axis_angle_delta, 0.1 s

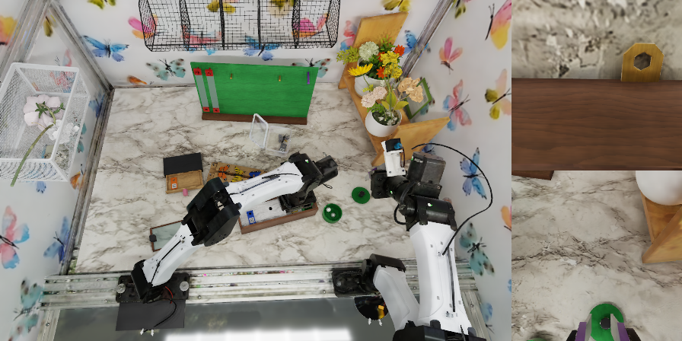R 259 -325 175, 70 6 -71, 8 -100 0, 30. L 225 -105 32, 0 0 -100, 24 -97 0, 29. Camera -91 16 901, 45 -1 -89, -3 -100 0

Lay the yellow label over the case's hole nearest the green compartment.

right rotation: 0.86 -0.04 0.52 0.1; gripper: 2.9
left position: 0.0 0.0 1.3; rotation: -0.92 -0.39 -0.02 0.4; gripper: 3.4
